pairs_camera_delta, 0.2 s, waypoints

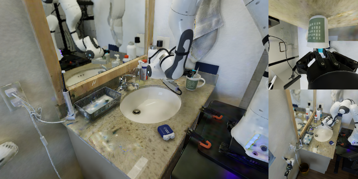R 391 -117 962, 90 -5 44, -41 -47 79, 26. Camera 516, -1 -86 -51

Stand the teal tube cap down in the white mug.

position x=+0 y=+2 z=+0 rotation rx=-0.5 ry=-0.3 rz=+0.7 grip=-26
